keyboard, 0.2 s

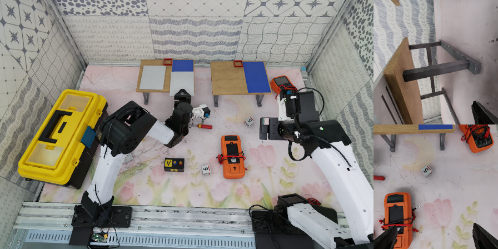R 284 648 391, 2 82 57, 100 -1 -3, 92. L -31 791 621, 0 24 97, -8 97 -24, 90. Camera 863, -1 85 53, 100 2 0

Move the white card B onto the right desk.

L> s1 z2
